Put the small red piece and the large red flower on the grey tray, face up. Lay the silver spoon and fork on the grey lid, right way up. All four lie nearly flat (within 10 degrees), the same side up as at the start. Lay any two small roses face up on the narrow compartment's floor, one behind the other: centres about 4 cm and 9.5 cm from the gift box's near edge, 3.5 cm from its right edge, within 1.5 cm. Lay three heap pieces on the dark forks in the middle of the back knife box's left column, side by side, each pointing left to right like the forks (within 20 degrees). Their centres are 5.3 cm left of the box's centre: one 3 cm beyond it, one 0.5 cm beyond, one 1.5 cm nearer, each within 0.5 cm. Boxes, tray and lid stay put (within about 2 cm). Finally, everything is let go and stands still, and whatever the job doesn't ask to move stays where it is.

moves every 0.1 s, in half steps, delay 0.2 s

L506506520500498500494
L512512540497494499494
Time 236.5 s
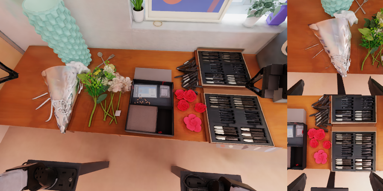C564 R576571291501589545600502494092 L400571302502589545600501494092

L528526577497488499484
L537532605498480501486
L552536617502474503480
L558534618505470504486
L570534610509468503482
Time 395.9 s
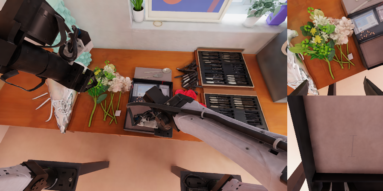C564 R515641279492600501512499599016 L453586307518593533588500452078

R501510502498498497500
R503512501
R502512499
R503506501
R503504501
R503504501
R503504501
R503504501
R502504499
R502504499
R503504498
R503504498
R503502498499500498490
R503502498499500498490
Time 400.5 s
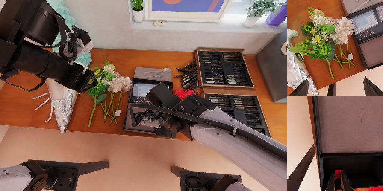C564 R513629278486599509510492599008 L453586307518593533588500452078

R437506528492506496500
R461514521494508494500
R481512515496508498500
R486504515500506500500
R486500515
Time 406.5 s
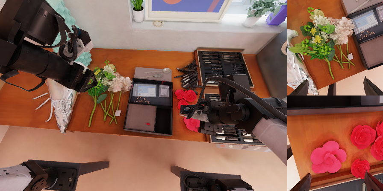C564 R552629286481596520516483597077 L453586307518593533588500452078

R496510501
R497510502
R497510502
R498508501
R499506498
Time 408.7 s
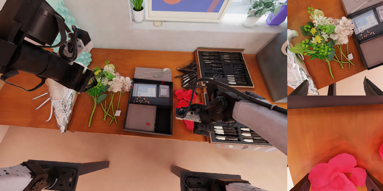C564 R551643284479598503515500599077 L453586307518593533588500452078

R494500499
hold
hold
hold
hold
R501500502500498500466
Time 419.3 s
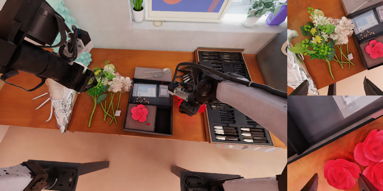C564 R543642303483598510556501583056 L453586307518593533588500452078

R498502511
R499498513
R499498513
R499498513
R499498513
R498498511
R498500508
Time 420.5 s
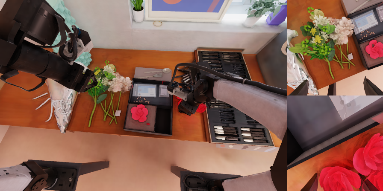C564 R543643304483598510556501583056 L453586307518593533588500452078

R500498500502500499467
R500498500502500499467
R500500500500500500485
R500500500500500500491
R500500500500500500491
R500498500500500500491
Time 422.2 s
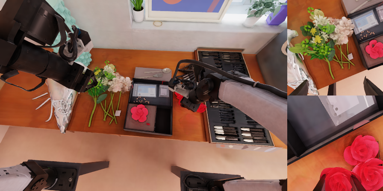C564 R543632307481596522556492583032 L453586307518593533588500452078

R433460466515466494490
R412488448509452489490
R410504438508446483490
R425518435505450482490
R444526442502458482490
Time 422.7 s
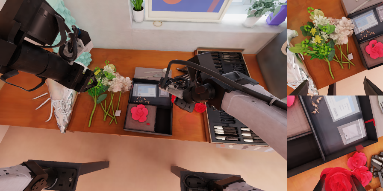C564 R527623303476593528534481592032 L453586307518593533588500452078

R473530460500474486490
R492532474497484488490
R505530482496492491490
R507528486496496491490
R507522486497498492490
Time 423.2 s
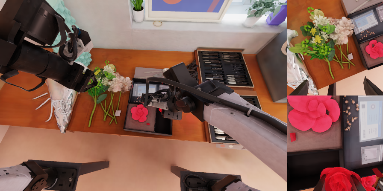C564 R519626297476594524515480597032 L453586307518593533588500452078

R507520486497498492490
R507520486497498492490
R507520486497498495490
R507516488
R506510494
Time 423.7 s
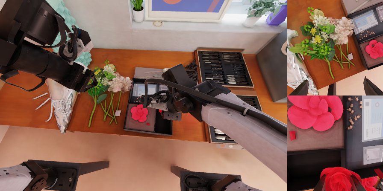C564 R519628295477595523514480597032 L453586307518593533588500452078

R503504498
hold
hold
hold
hold
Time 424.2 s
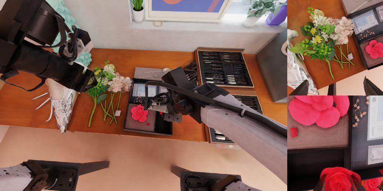C564 R520629295478595522513481597032 L453586307518593533588500452078

R500512500496500498490
R498526501495500496490
R498538501491500494490
R500540500488500493490
R501540497488500493490
R497538499492500496490
R497532502493500497490
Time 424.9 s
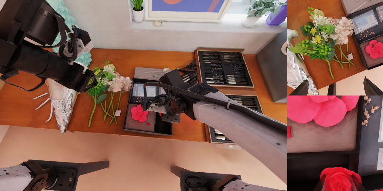C564 R520636294482597515513487598032 L453586307518593533588500452078

R501532497492500496490
R501520497493500497490
R499508498
hold
hold
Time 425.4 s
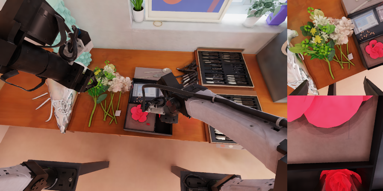C564 R520642294484598511512491599031 L453586307518593533588500452078

R498500501500500500514
R498500501500500500512
R498500501500500500507
hold
hold
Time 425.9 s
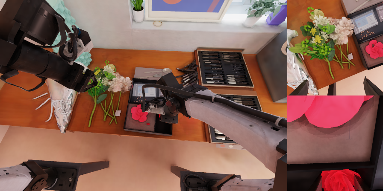C564 R520642294485598511512491599042 L453586307518593533588500452078

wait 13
R498476504507500503500
R497456507512500507500
R498422508519502511500
R501394509527502515500
R527402518524500510500
R553426525518500505500
R598456538509496499505
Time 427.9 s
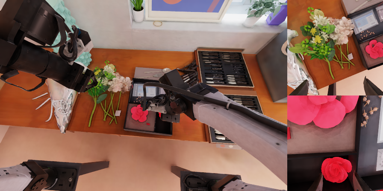C564 R521630295480595522513481597042 L453586307518593533588500452078

R627464545507492496505
R643464541505486497507
R645466532505480497505
R623488518500478500500
R600512509492478503500
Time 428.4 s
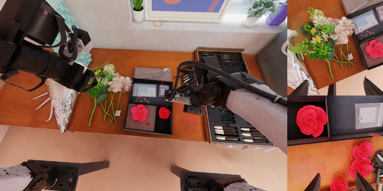C564 R548626302485597522516481597051 L453586307518593533588500452078

R555528499489480505500
R522528500490484507500
R501510502496488508500
R495498503500494507500
R498490504502498506500
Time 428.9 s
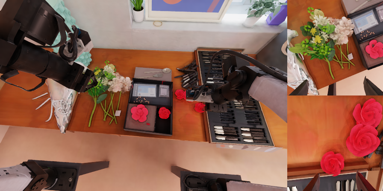C564 R561632302484598513507488599051 L453586307518593533588500452078

R498488504502500506500
R498488504502500506500
R499488503502500506500
R499492503
R501494502
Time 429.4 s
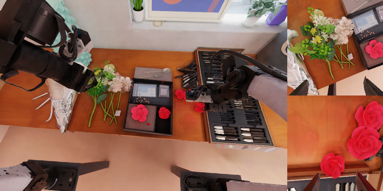C564 R561631303482598513506488599051 L453586307518593533588500452078

R498496501
hold
hold
hold
R508518497496500501500
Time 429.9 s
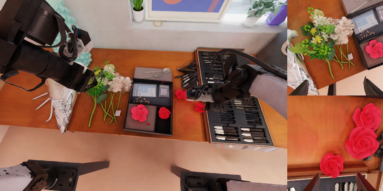C564 R561631303481597513506488599051 L453586307518593533588500452078

R514536495488500501500
R513554494483500500500
R506562494481500501500
R503554493484500501500
R502546496488500501500
R503528501493500500500
R502516503
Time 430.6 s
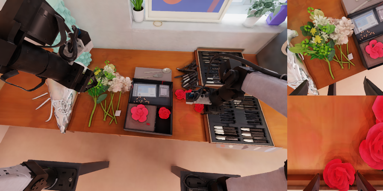C564 R562641301479598501507501600051 L453586307518593533588500452078

R502508503
R502506503
R503508501
R501508502
R503508501
R501506502
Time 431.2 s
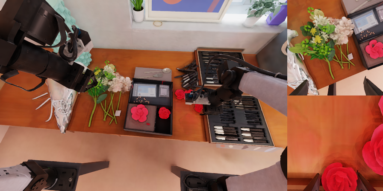C564 R562642301479598499507502600051 L453586307518593533588500452078

hold
hold
hold
R502500499502500499471
R502500499500500500471
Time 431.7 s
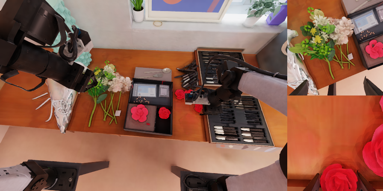C564 R562643301479598500507502600051 L453586307518593533588500452078

R501500497499500498487
R501500494499500498492
R499500496499500498492
R499500496499500498492
R499500496
R499500496
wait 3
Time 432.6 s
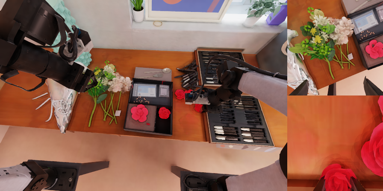C564 R562643301480598500507501600032 L453586307518593533588500452078

hold
R501482502507500500490
R501462504512500499490
R502430506522500497490
R500408510529500497490
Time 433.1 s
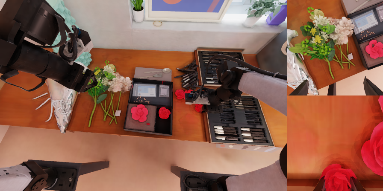C564 R563640302480598504507498600031 L453586307518593533588500452078

R484406501529500497490
R469416494526498499490
R428448479514500503490
R392476465504504507490
R368498447495508511490
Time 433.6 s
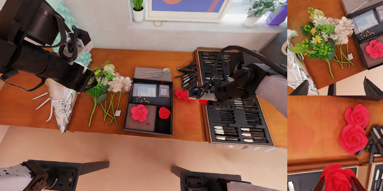C564 R559623304482596522504478597031 L453586307518593533588500452078

R362502439493514512490
R368502433495518513490
R374504424493522514490
R401512425489522512490
R420520431487522509490
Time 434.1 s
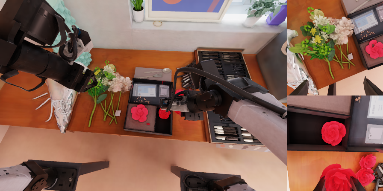C564 R529624290476595519502481598031 L453586307518593533588500452078

R453524455487520502490
R475526474487518499490
R493520490492514498490
R498518494494510499490
R499514496497506499490
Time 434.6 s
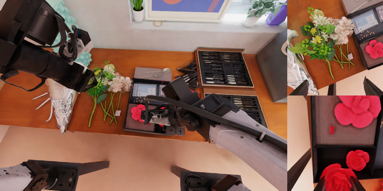C564 R519627282475596514510488599031 L453586307518593533588500452078

R498510497
R498510497
R497508495
R498508497
R499506498
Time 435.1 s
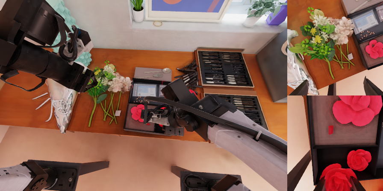C564 R519628281476596514512488599031 L453586307518593533588500452078

R500504500
hold
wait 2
R500514500496498498490
R498526501492498496490
R500538500488498493490
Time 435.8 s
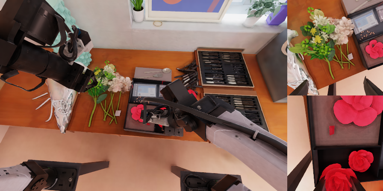C564 R519629281476596514513489599031 L453586307518593533588500452078

R498538501488498493490
R498538501489498495490
R498536501489498495490
R500532500492500496490
R500528500492500496490
